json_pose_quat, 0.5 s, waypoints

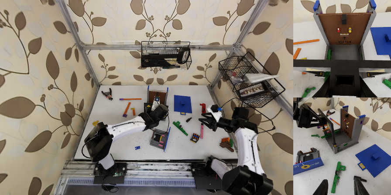R 245 -259 241, 57 70 -43, 78 -63 -1, 37. L 338 18 186, 81 -10 -57, -14 -99 -3, 34. Camera -127 70 889, 63 1 -78, 1 -100 -1
{"right": {"position": [0.245, -0.259, 0.241], "rotation": [0.233, -0.763, -0.362, -0.482], "gripper": 0.037}, "left": {"position": [0.338, 0.018, 0.186], "rotation": [0.022, 0.883, -0.071, 0.463], "gripper": 0.034}}

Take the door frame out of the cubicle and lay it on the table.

{"left": {"position": [0.341, 0.017, 0.213], "rotation": [0.027, 0.868, -0.062, 0.493], "gripper": 0.032}}
